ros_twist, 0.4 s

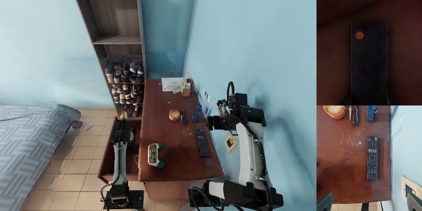R 270 -274 305, 45 1 -89, -3 -100 -2, 94. L 404 317 -210, 16 39 -91, 92 -39 -1, 39. Camera -96 43 839, 70 -1 -72, -2 -100 0

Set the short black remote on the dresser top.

right_twist: {linear: {x: 0.000, y: 0.000, z: 0.000}, angular: {x: 0.00, y: 0.00, z: 0.00}}
right_gripper: {position: 0.094}
left_twist: {linear: {x: 0.000, y: 0.000, z: 0.055}, angular: {x: 0.00, y: -0.01, z: 0.00}}
left_gripper: {position: 0.031}
